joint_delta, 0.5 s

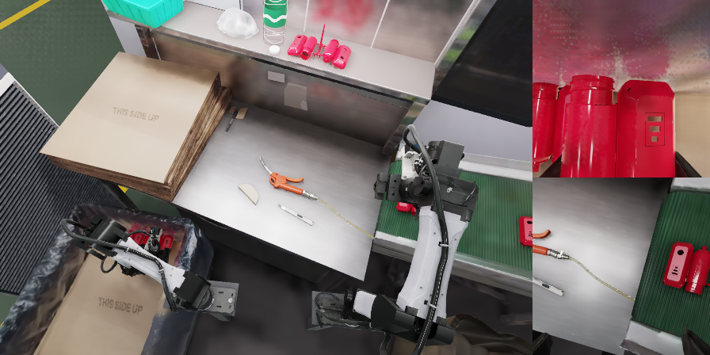R joints -14 77 100 -84 -6 -10, 276 -277 319, 52 -1 -86, -2 -100 0, 92. L joints 70 146 46 23 33 69, 191 488 -199, 57 -1 -82, -5 -100 -2, 71. Camera -106 35 962, 51 4 -86, 9 -100 2

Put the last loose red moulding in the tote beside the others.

R500500500500500500501 L493514493503503502488
